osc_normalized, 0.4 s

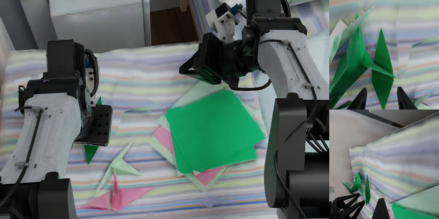R 538 -134 70, 38 68 -63, -16 -63 -76, 0. L 466 62 39, 27 -10 -96, -32 -95 0, 46. Camera 63 13 810, 47 -11 -87, -22 -98 0

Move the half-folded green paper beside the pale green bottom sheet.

[0.000, 0.000, 0.000, 0.000, 0.000, 0.000, 1.00, 0.012, -0.008, -0.069, 0.011, -0.003, 0.004, 0.00]
